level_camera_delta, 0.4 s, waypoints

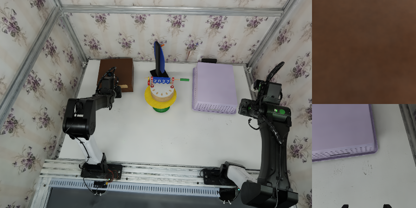R 394 693 383, 15 83 54, 97 0 -26, 32. L -260 896 624, -3 68 73, 100 0 4, 39. Camera 950, -1 86 50, 100 1 0

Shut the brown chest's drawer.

R500500500500500500499 L501493503503500500500
